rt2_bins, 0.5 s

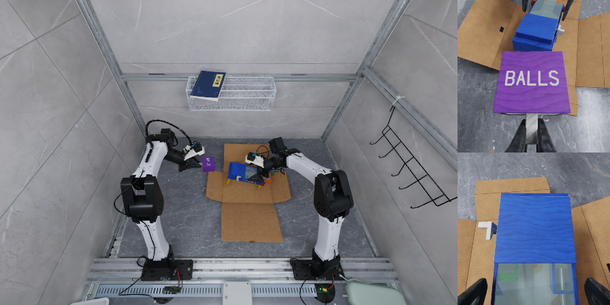R 410 -51 111, 9 75 -65, 99 -10 2, 93. L 396 199 181, 10 -73 -67, -99 -15 1, 9. Camera -114 64 889, 64 -1 -77, 0 -100 1

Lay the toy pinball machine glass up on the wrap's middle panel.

0 128 134 121 128 127 130 0 128 128 128 128 128 128 255
